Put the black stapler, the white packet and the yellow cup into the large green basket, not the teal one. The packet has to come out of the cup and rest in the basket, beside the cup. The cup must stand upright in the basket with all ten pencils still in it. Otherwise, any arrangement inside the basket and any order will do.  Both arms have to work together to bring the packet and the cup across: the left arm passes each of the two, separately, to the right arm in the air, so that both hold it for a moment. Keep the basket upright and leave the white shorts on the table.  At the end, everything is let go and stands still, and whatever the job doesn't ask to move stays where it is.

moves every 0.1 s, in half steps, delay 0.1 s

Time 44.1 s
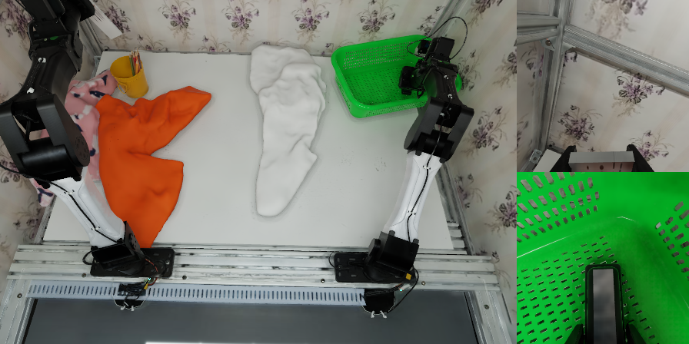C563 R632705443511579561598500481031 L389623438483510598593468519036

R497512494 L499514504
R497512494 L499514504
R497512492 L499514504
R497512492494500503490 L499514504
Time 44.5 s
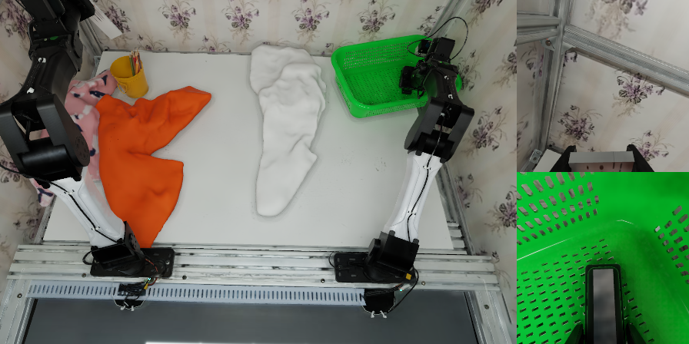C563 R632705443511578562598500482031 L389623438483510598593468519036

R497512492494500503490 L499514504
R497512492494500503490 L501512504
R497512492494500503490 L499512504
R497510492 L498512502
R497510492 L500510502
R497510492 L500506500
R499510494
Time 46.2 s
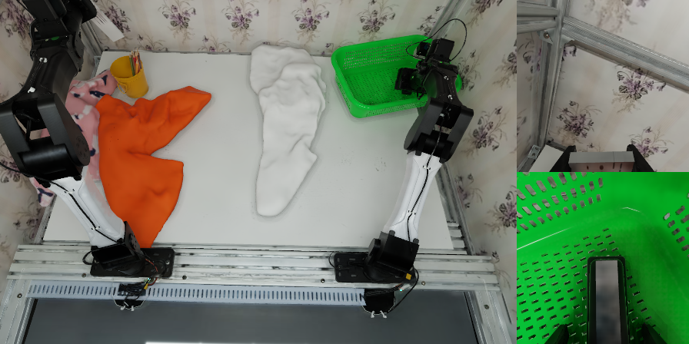C563 R631706442509580559598502483056 L391626438486515598592465518037

R504478501 L599450469493532479490
R504476499 L590438465497530480490
R501454494 L590438463499530480490
R501432490 L592448462497530478490
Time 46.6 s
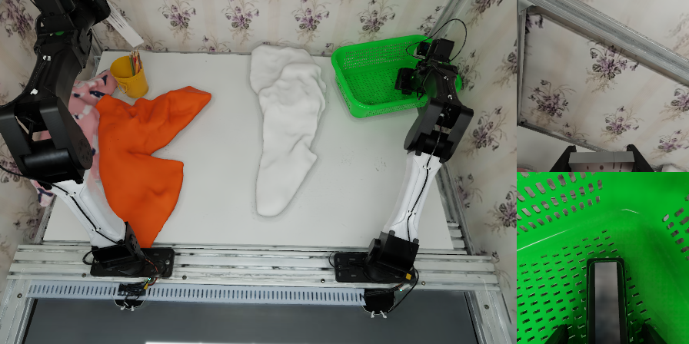C563 R631706442509580560598501483056 L404624436502521598590457507037

R498420486 L588462465495528479490
R495392480504502499500 L590470465495530479490
R495366480508500499500 L590470463495530479490
R496342486514500498500 L587472461495530479490
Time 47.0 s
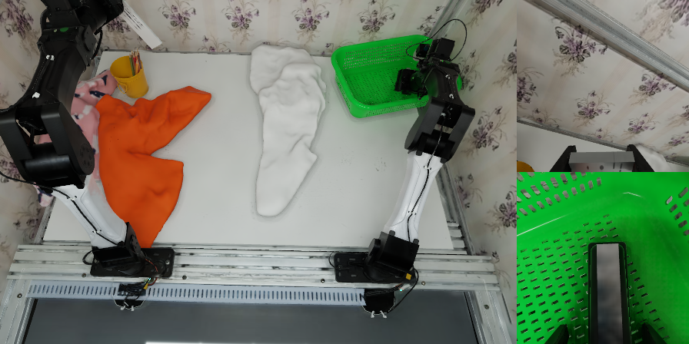C563 R630706437507584553598502482056 L417624434517524596585447498037

R500350500520500495500 L564474464498522484490
R490346497524498500500 L569482464495524482490
R476348491527496506500 L577492460493526481490
R468356489527496508500 L581498460491528481490
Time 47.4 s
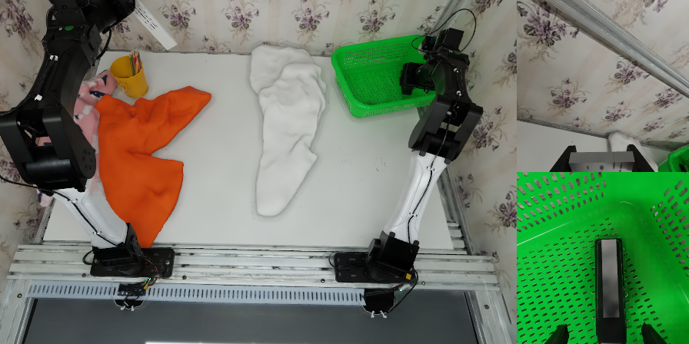C563 R628695434506584554598504483056 L427622431529524593580440490037

R454352491533494515500 L591504458491532479490
R443354494539492521500 L591502458491532477490
R441364498539492521500 L583500460493530477490
R435368499542490524506 L585496459493530477490
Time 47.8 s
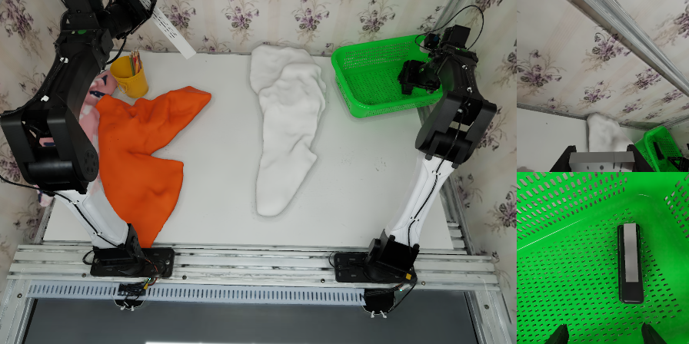C563 R620687427495583556598516485056 L440627428544526586571431484037

R429368500546490528506 L587494459495532477490
R427374501544490526500 L583488460499530478490
R421372499544490528500 L585490461499530478490
R416368504547490530500 L585494461499530476490
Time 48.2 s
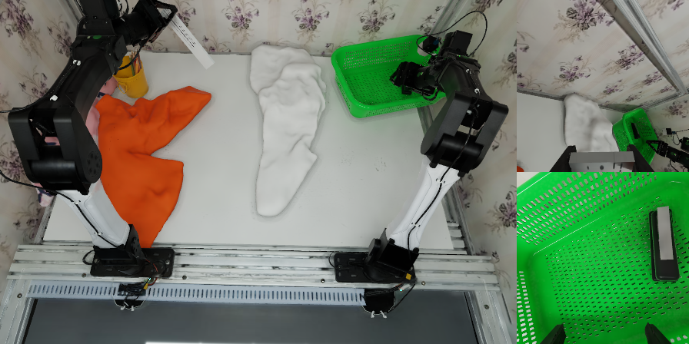C563 R610682422481575563593534488061 L454631424560525576559422479037

R411374501544488528500 L580492464499530478490
R407376497543488530506 L582498464497530476490
R406376495541488530506 L582502466497532476490
R410380493539488531500 L579510470495530477490
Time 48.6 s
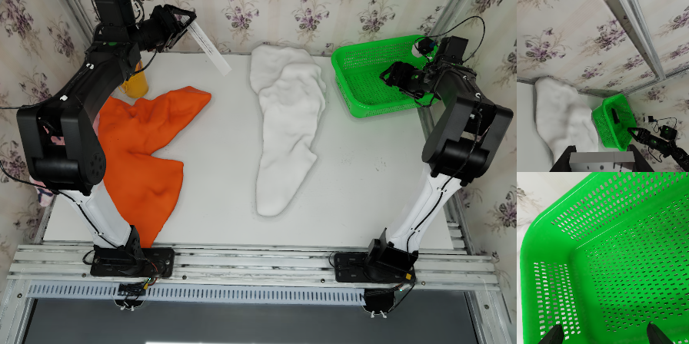C563 R599678418469568567588548493066 L465631420570520568549417474037

R410380491537486531500 L581520472493532477490
R407382489535486533500 L581528472491532477490
R409386487533486532500 L577530473491530477490
R407388483531484534505 L579528470491530477490
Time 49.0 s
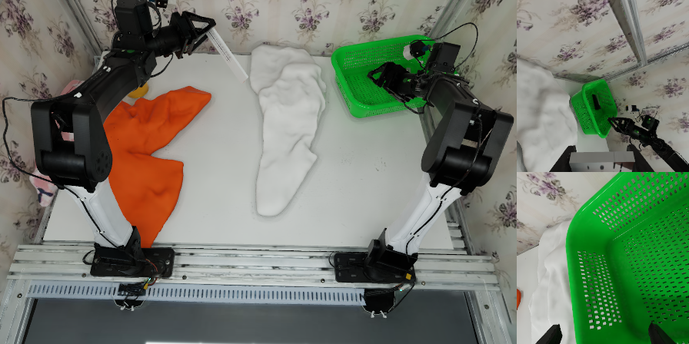C563 R587674414456558568578562498067 L478635417581515556536411473037

R404388480531482534505 L581526470493532477490
R410392479529482532500 L575522473493530477490
R408394477527480532500 L577524471493532477490
R405394475527480534500 L576524469493532477490
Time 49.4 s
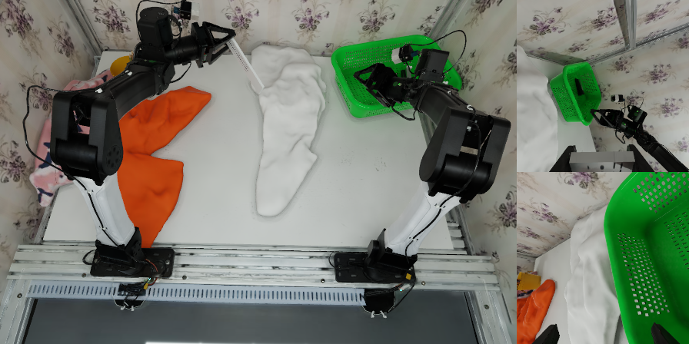C563 R574670409443549566566575502071 L490640414589508544522406473037

R411398475525480531500 L568522470493530479490
R409398471525478533505 L562520471493526481490
R409396471525476533505 L555516474495524480490
R417400472525476531500 L545508477498520484490
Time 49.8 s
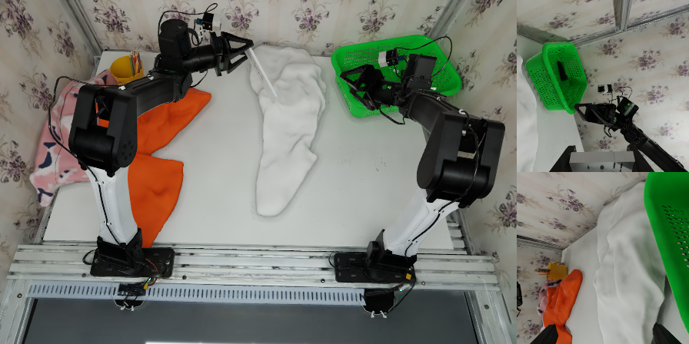C563 R562667405431539561552585506075 L501644411595501532509403476037

R414402468525474531500 L534504481498516488490
R412400464525472533500 L524498484501514490490
R420404465524474529500 L515490490503510492490
R418402463524470529500 L509490493503508493490
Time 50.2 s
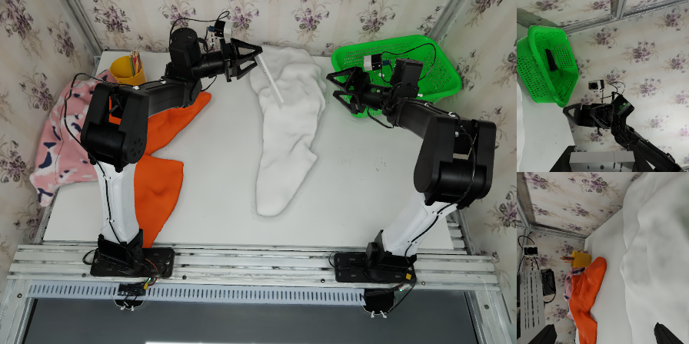C563 R550665400420528553537592508075 L506647409597497526503402479037

R416400462527468530500 L507488495503506495490
R426406464526472527500 L505486495504504497490
R421414459524470529500 L503488495
R419418459523468531500 L504490497
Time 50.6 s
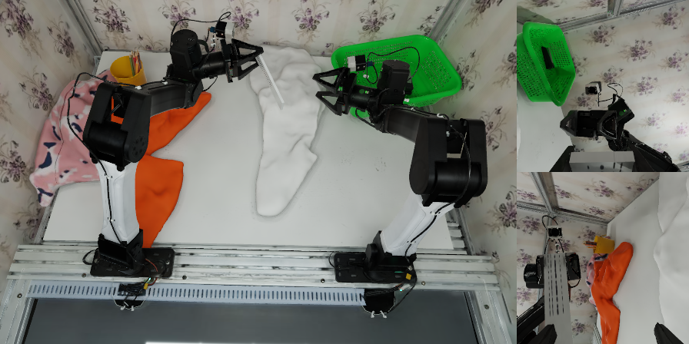C563 R539660396411516543523597512075 L506647409597496525501402479037

R430428464522472527500 L504490497
R427434468520474523500 L504492497
R431432474521478521500 L502496498
R432432476523480519500
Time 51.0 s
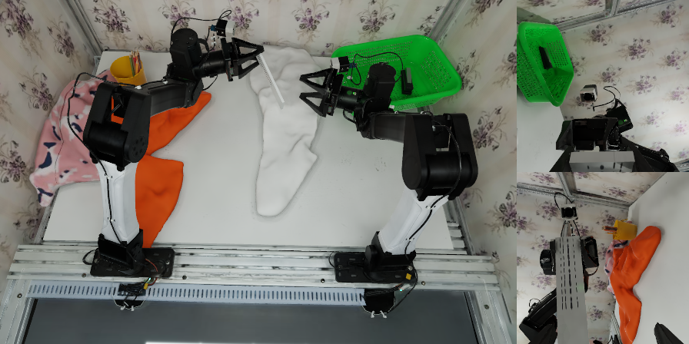C563 R528658393406505532510599513075 L506645408597495524500403477037

R450438479522486515500
R460436486524490511500
R467436493524494509500
R465440495523494507500
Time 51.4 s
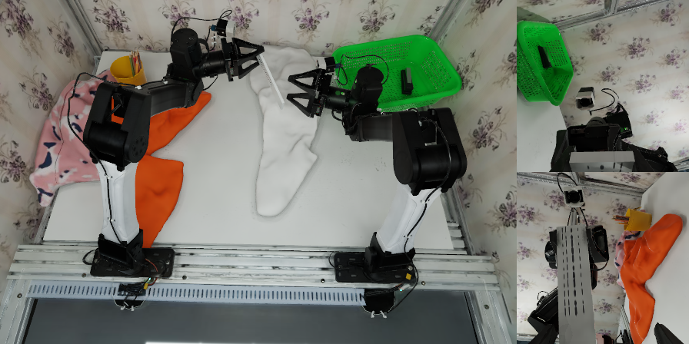C563 R521657390403500526504599513075 L507645408597495523500403477037

R465442497523496507500
R470442500523498507500
R476440501523500507500
R478440503525500506500
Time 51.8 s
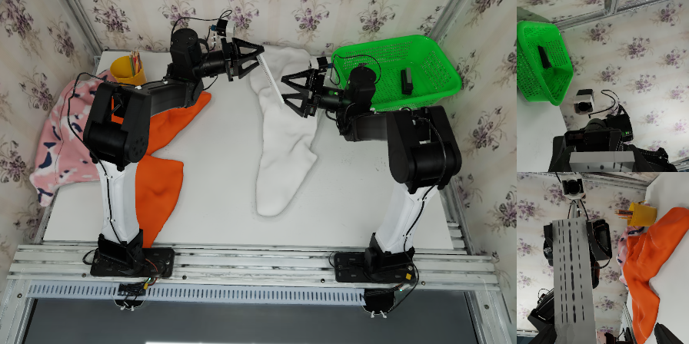C563 R517657390403499524503599513075 L507645408597495523500403477037

R478440503525500506500
R476442503525500504500
R480442501523500505500
R486444500523502505500
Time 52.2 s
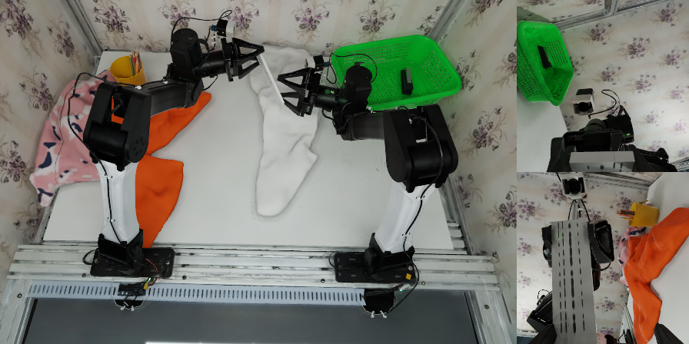C563 R515656391403499524502599514075 L507645408597495523500403477037

R490446499521502505500
R492448499521502505500
R492448499521500505500
R492448497521500505500
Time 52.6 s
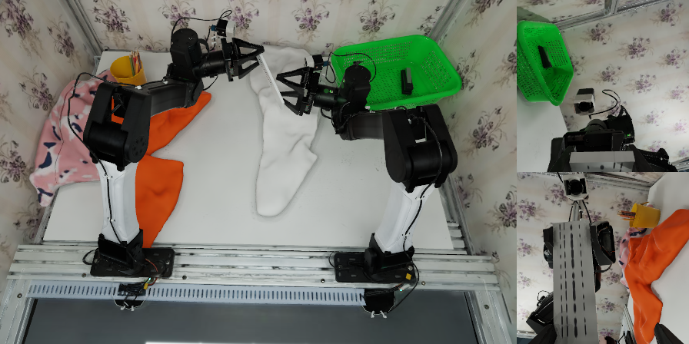C563 R515655391403499525502599514075 L507645408597495523500403477037

R493450497521500503500
R495458497517500504500
R499468496512500502500
R501472496510500503500
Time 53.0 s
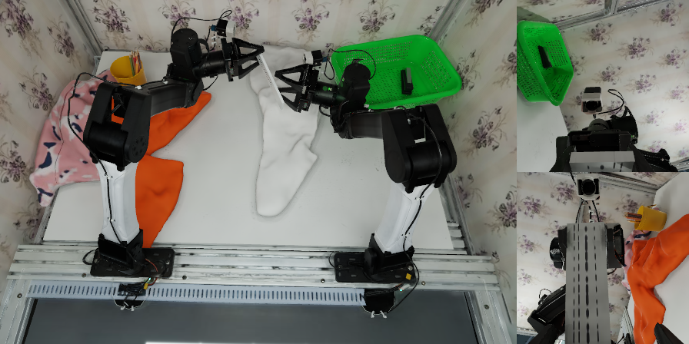C563 R514652391403496524501598520075 L507645408597495523500403477037

R502480498506500501500
R502490498
hold
R500504500
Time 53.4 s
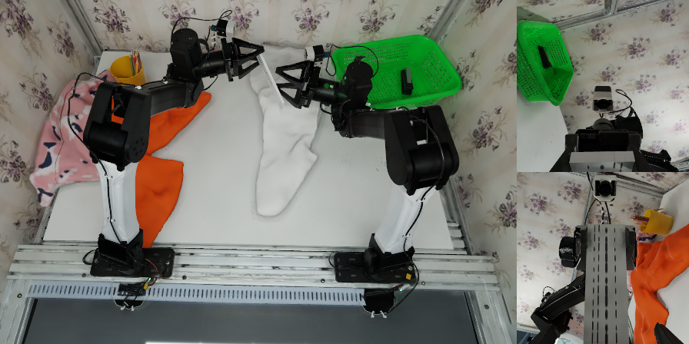C563 R514649391403494524500597524075 L507645408597495523500403477037

R500506500
R500506500
R500506500
R500504500
R500506500
R500506500
R500504500
R500504500
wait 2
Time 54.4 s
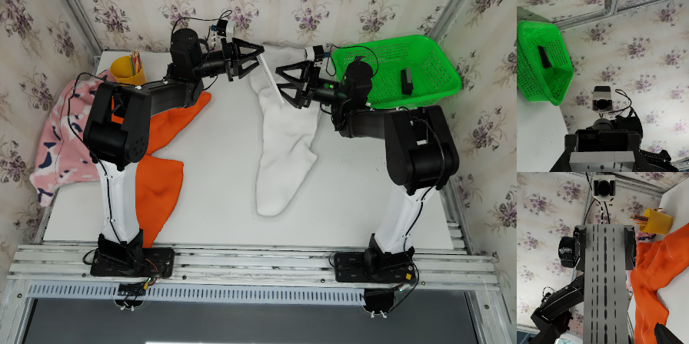C563 R514649391403495524500597523075 L507645408597495523500403477037

hold
R494502501
R486500502
R478500503
R475500506500500502500
R477498509
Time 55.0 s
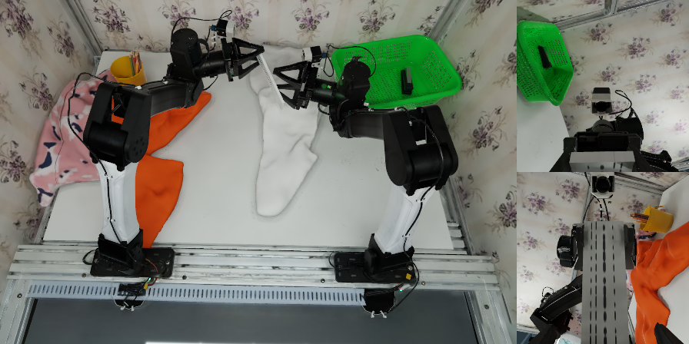C563 R511649390403495523500597523075 L507645408597495523500403477037

R479502511
R486506512
R484510512496502501500
R484514512
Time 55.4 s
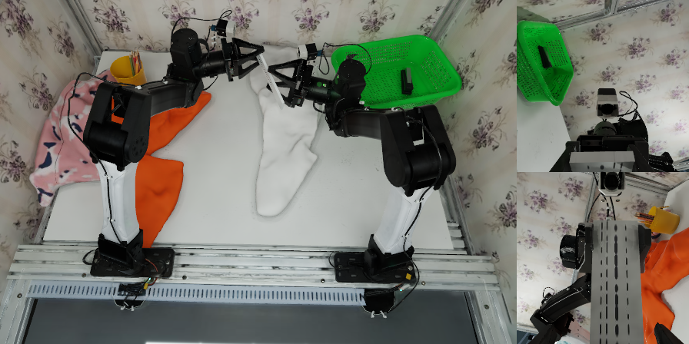C563 R509647390403493523499597524075 L507645408597495523500403477037

R484516514494502501500
R488520514494502501500
R494522513494502501500
R497520510494502501460
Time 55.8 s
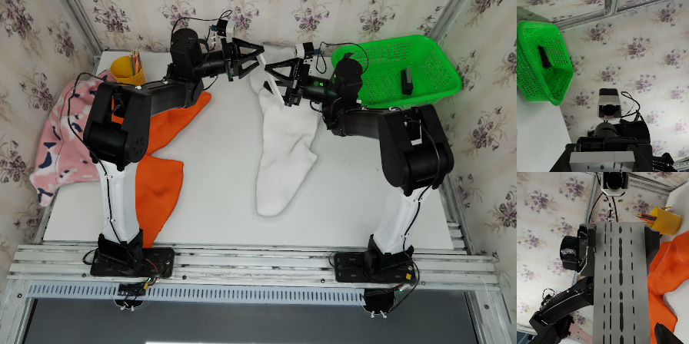C563 R507647391403493523499597524075 L507645408597495523500403477037

R497516510494500501460
R497516508494500501460
R497502505500500502462 L500504500
R499500504500500502464
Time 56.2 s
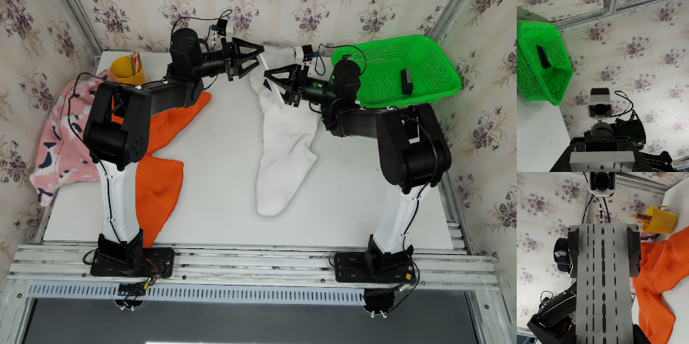C563 R507649392403494524499598522037 L506645408597495523500403477037

R499500504500500500464
R499498504500500500464
R500498502
L504500497
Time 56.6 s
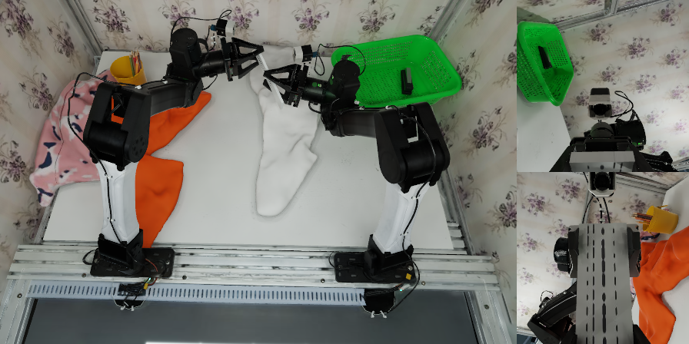C563 R507649392403494523499598522036 L506645409597495523500403477037

L504500497
L504500497
L504500497
L504500497
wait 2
L502500498500500500526
L502500498500500500526
L499500496500500500523
R500504498 L494500501
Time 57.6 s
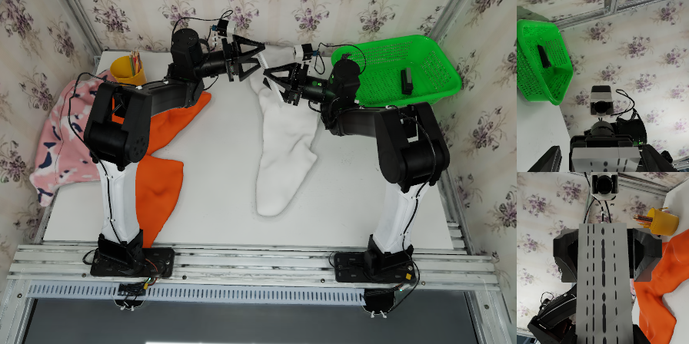C563 R507648393403493524499597523036 L508645408597495522500403477061

R509506493 L482500503
R517508491 L474502500
R535510493499502494490 L453504497500496502500
R549514491499502490490 L438498493501494504500
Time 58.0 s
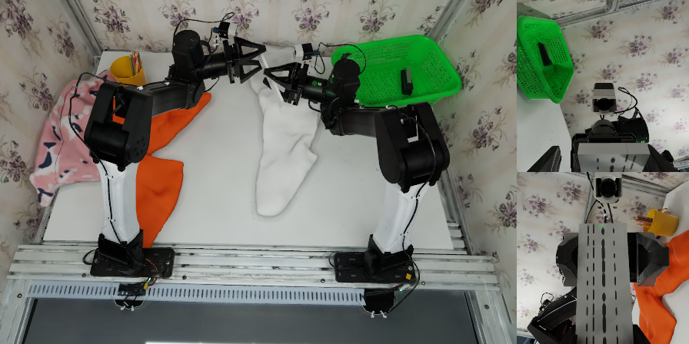C563 R507649393403494524499598522036 L507648407597497522501402480061

R566516498499506480490 L414488492503488510500
R573508501502510473490 L398478491508484513500
R568510506503512465490 L398476491509480521500
R560516511500512462490 L404486490506478527500
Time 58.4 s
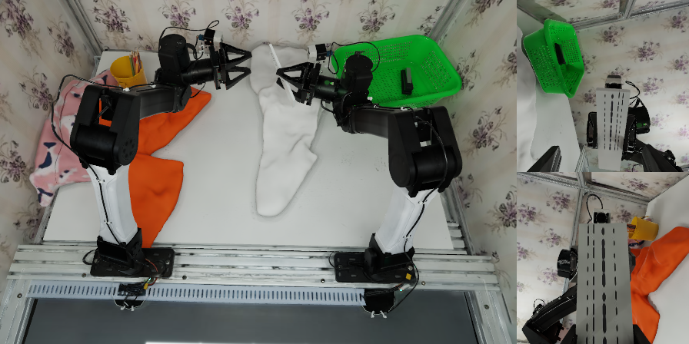C563 R518651395405504532511597520036 L494650406596503529508402483061

R557522520498512458490 L410502491501474532494
R558530524495514454490 L410518493495470537494
R564534523495516452490 L407528497494468539493
R566534521495516452490 L403532500492466542500
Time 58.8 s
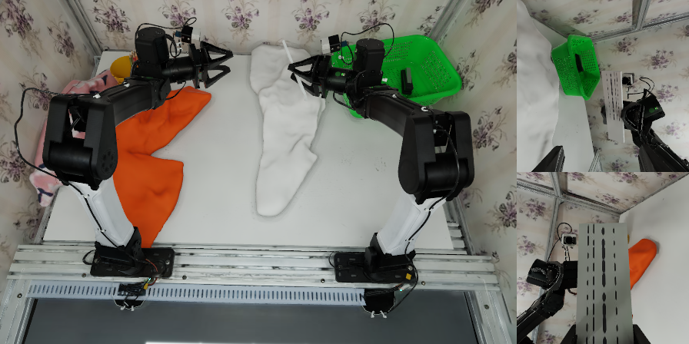C563 R527653402412526541535592517036 L481650405589520542527405487054

R574534522495518452490 L401532498492466542495
R581536527495518452490 L400532496492466542500
R586540532493518453490 L404528496494468541500
R588548534491516455490 L407524497494468539500
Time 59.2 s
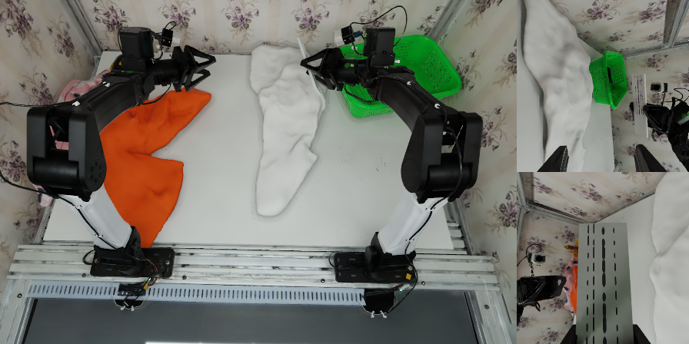C563 R537653408423541549554583514036 L470654405578536552544410496050

R572554526489512463490 L423516497497474533500
R572558524489512463490 L425510499496476531494
R574552526489512463490 L423506501498476531494
R571540526493512467490 L426498503500478528500
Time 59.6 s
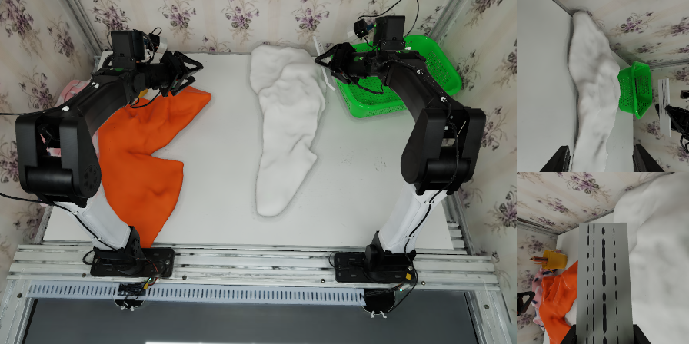C563 R547658414437556553569572507036 L461659404566550557557418507045

R577538529493512467490 L424490505502476528500
R581542531493514467490 L422484507504476530500
R579542531491512469490 L424480507504476530500
R583544530491512469490 L423478509504476530495
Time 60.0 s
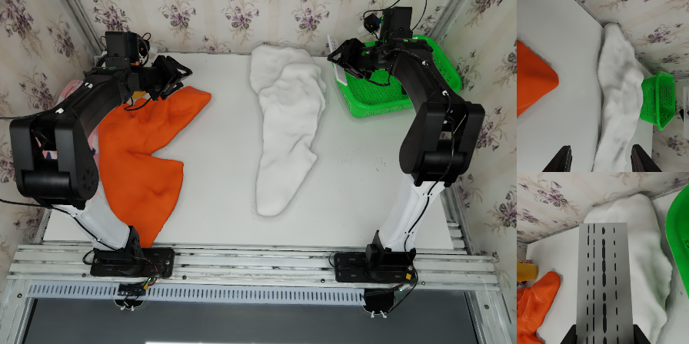C563 R559661420451566557581559501036 L452663403553560560565426516045

R585542530491512467490 L423480509504476530495
R585540530493512469490 L423482509504476530500
R587542530493512469490 L420482508504476530500
R591544527491512469490 L420480508504476530500
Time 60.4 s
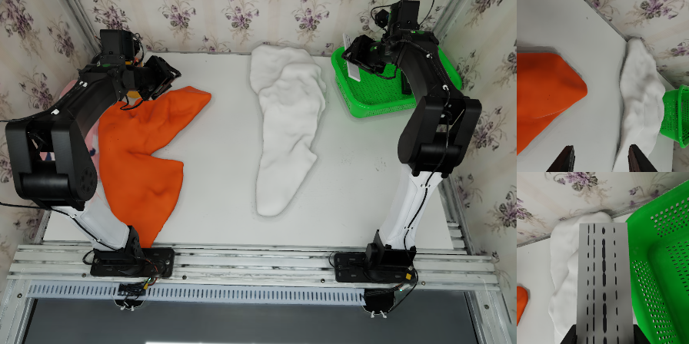C563 R571664426466573560589546494036 L444665404539567563572435524040

R593544529491514467490 L419478510504476530500
R595542527491514467490 L419476512504476530494
R594542523491514469490 L419476512504476530494
R596542522491512469490 L419480512502476530500
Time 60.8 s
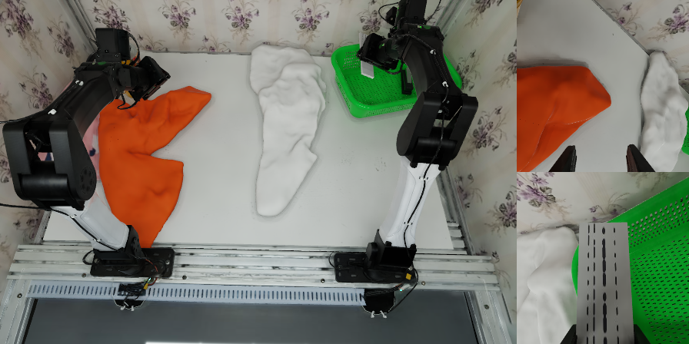C563 R584668432483578561594531487036 L436666405525572565577445532035

R572536512493508477490 L435482510501480524500
R574540507493508477490 L435488510501480524500
R577542503493510477490 L431494512500480526500
R588542509494512473490 L423500513498476529500
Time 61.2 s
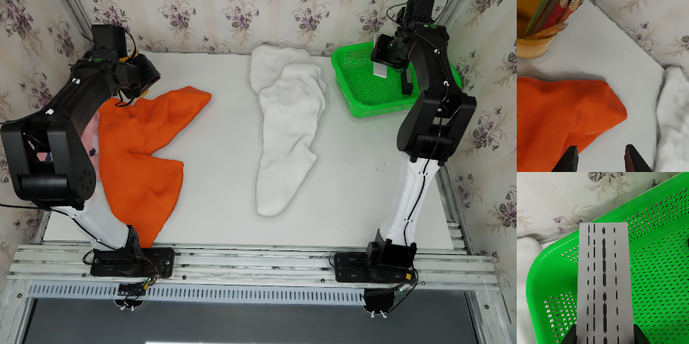C563 R595672435497580560596519481036 L429666405512574566580453538035

R590554509494512473490 L414502519496474531500
R592564507494512475490 L408504520495470533500
R574560505497508480490 L415502516494474529500
R555576504498506484490 L415502516494474531500
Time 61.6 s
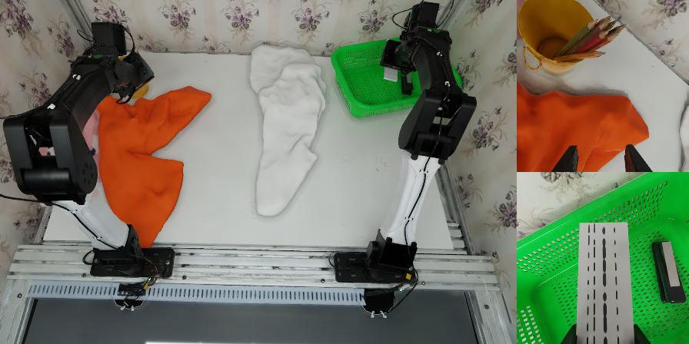C563 R608677436511580559597506475036 L421668408496576564580464548035

R539596502496502488490 L414502519495472533500
R531596504497502492490 L420500518496474531500
R519600507 L416502522495472533500
R516600510 L413502525495470533500
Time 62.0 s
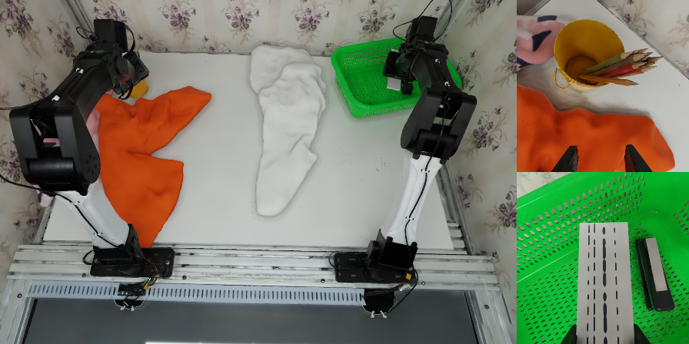C563 R612689436515581557596501473036 L413670411480577561579476556035

R511582508 L421498524496474529500
R511576506 L423506523496476527500
R509566505 L426508521496478525500
R508560503 L431510524495480523500
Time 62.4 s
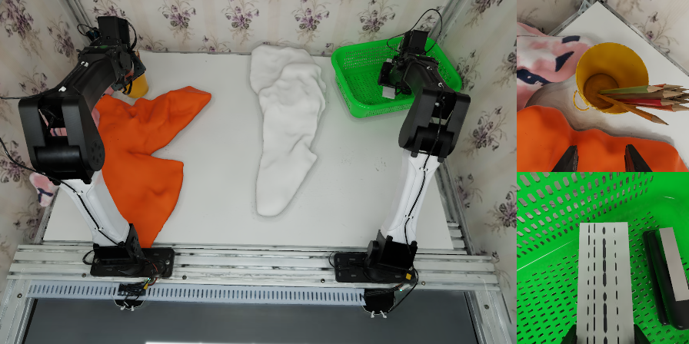C563 R612698437516580558596500473036 L406672416466575557576486564035

R508550499 L444504516497484519500
R507546495 L449502511498486516500
R507542493 L453498511500488514500
R507542493 L454500515500488512500
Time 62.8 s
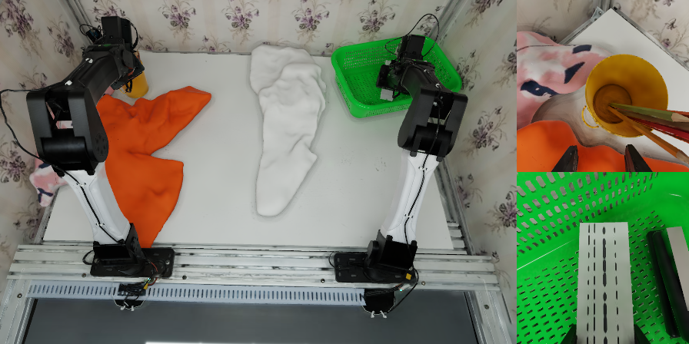C563 R613700438516579559596500473036 L402675418460574553574491567035

R505546491 L454500515502490512500
R504548489494500503490 L456500515501490510500
R504546487494500503490 L457498512501492510500
R506544487494500503490 L460498514503492508500
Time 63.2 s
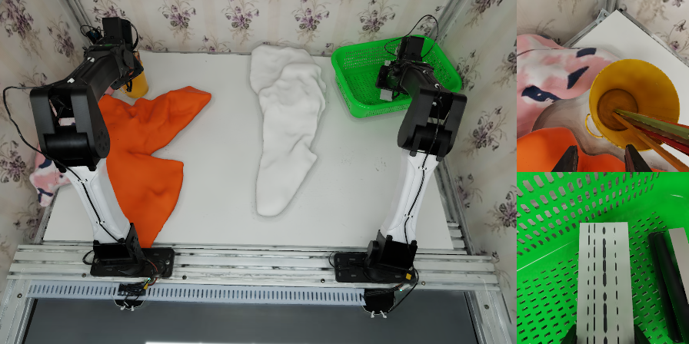C563 R613702438516579559596500473036 L400678420458574552573494568035

R504540487494500503490 L464498513503494508500
R504538489494500503490 L465494511503494508500
R504538489494498503490 L467490509505494507500
R504538487494500503490 L469486509505494507500
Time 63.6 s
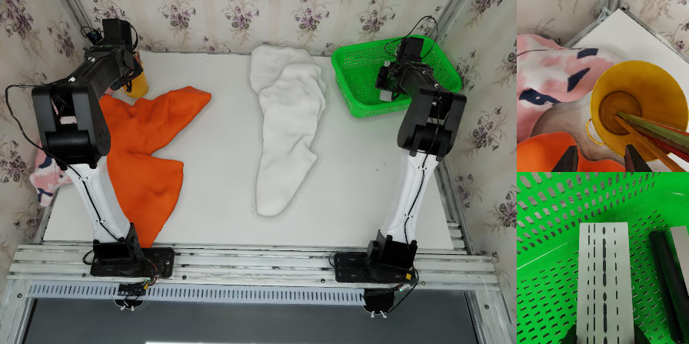C563 R613702438516579559596500473036 L399679421457574551573494569035

R502534488494498503490 L469486507505494507500
R503522492 L470486504503494508500
R500506500 L470488504503492506500
L474488504503494506500
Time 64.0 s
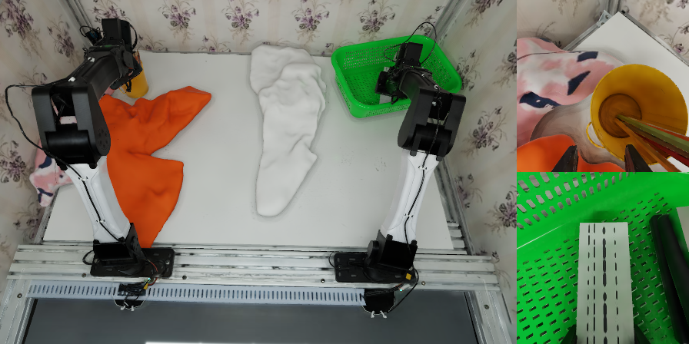C563 R614706437516580557596500473036 L397678421456573552572495569035

R496502501 L482492505503496504500
L494498501
hold
hold
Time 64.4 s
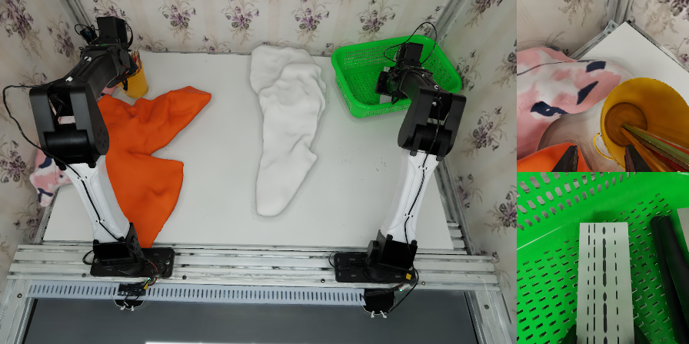C563 R614706437516580558596500473036 L395677421453572552571495571035

hold
R500500498498500500520 L499506506
R500500498498500500520 L493512509
R500500498498500500519 L485524520
R500498498 L476536528
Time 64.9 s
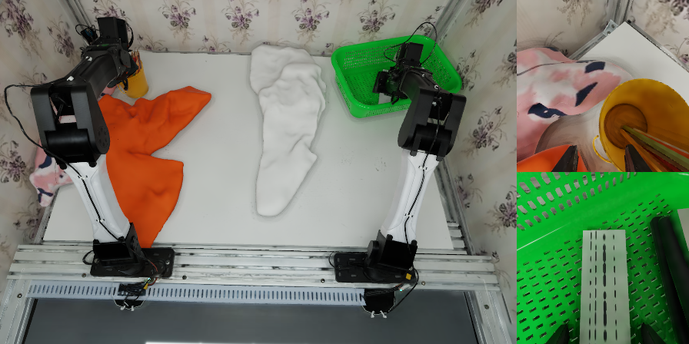C563 R614706437516580558596500473055 L394679423453572551571496571035

R499490496 L470538533
R499480496 L474538530
R499450494 L483524525
R499422490 L495510519
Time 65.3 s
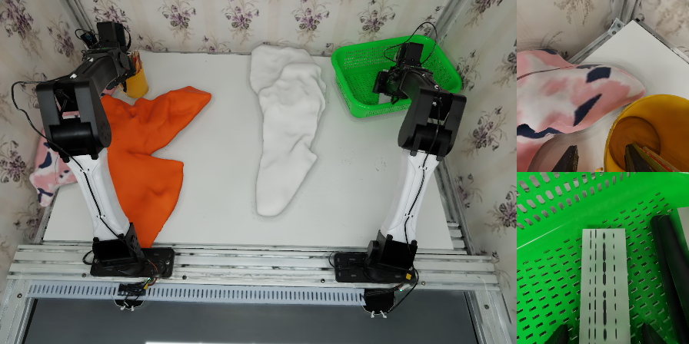C563 R613706436515581556596500473055 L389686426451572550569497572035

R499422494 L502500514503504495500
R499394496506502497500 L503496510503504495489
R500366498510502497500 L505500507501504496489
R502342502514502496500 L505504503501504496494
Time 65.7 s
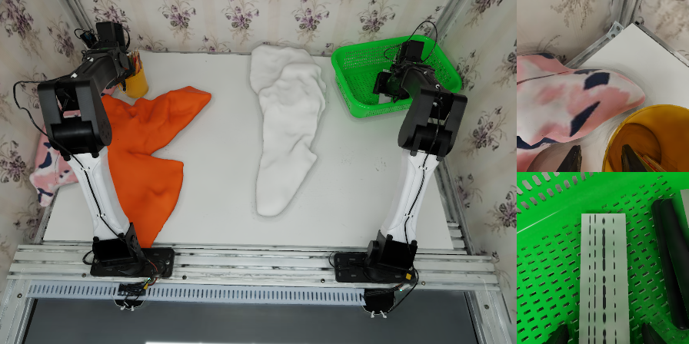C563 R613705433514585551596500473055 L388686428452571551570497572024

R505356505516502496500 L505504503501504496491
R502358500516502496500 L505506503501502496491
R501366492510502497500 L504508501
R501382490508502497500 L502506500
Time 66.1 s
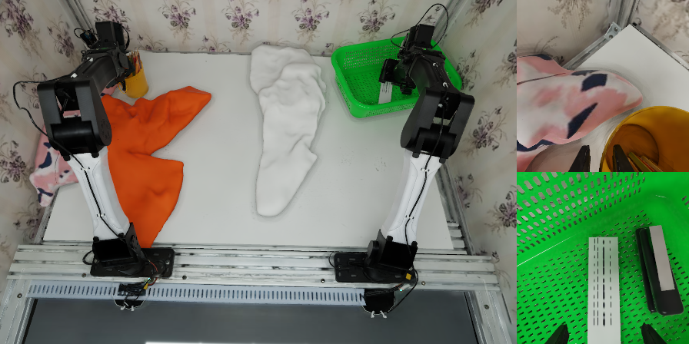C563 R613691434514583553596500473055 L389686429453571552570495571016

R499386494510502497500 L502506500500500498493
R499398492510502497500 L500506500498500498493
R499414492510502497500 L500506498498500498489
R499422496512502496500 L498506500498500500493
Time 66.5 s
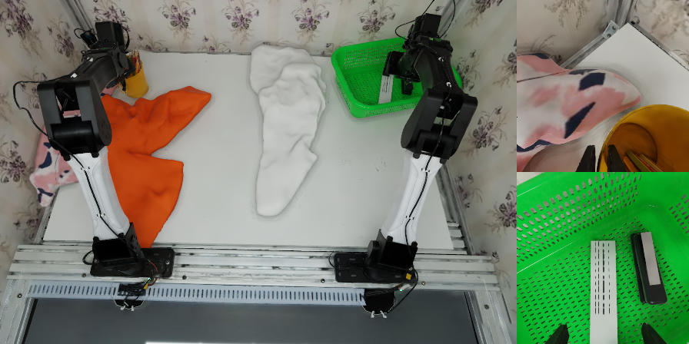C563 R613685433514584553596500473055 L389686429454572552571495570007

R500428498512502496500 L498506498498500500494
R500428500512502496500 L498506500498500500495
R500428502514502496500 L498500500498500500495
R501426504514502496500 L498492498
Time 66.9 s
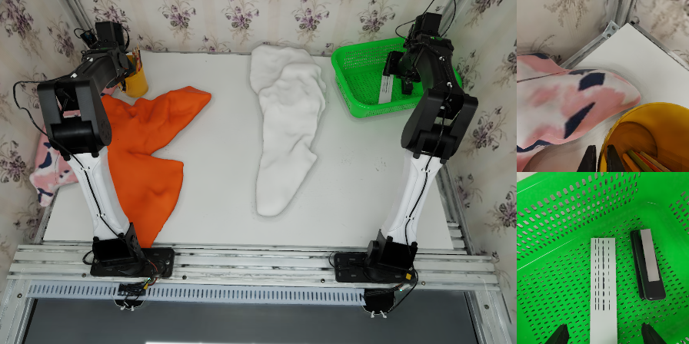C563 R613684432514584552596500473055 L389686429454572552571495570006

R501430506514502496500 L498466498502500502495
R501448504512502496500 L500440498505500503495
R500476502 L500438498
L498420500513500506495
